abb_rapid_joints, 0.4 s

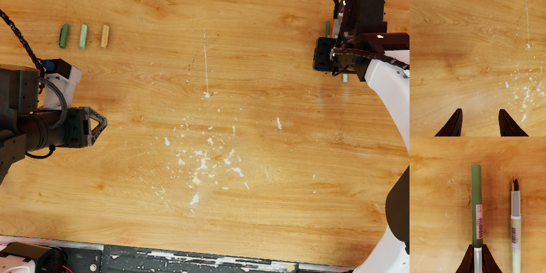R joints 7 124 94 -38 3 7, 497 -246 29, 37 1 -93, 0 -100 -1, 9. L joints -6 74 53 -45 18 -12, 284 226 116, 35 -34 -87, -1 -93 36, 44. Camera 157 -4 754, 18 2 -98, 9 -100 0
T_ROB_R: MoveAbsJ [7.1,124.3,94.1,-38.1,2.6,7.0], vmax, fine, tool0;
T_ROB_R: g_MoveTo 9.4;
T_ROB_L: MoveAbsJ [-5.8,74.2,52.6,-45.3,17.7,-12.0], vmax, fine, tool0;
T_ROB_L: g_MoveTo 44.3;

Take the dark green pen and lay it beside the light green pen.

T_ROB_R: MoveAbsJ [6.8,125.0,93.1,-39.8,2.4,6.2], vmax, fine, tool0;
T_ROB_R: g_MoveTo 0.0;
T_ROB_L: MoveAbsJ [-5.5,74.0,52.4,-46.7,16.4,-12.6], vmax, fine, tool0;
T_ROB_L: g_MoveTo 45.2;
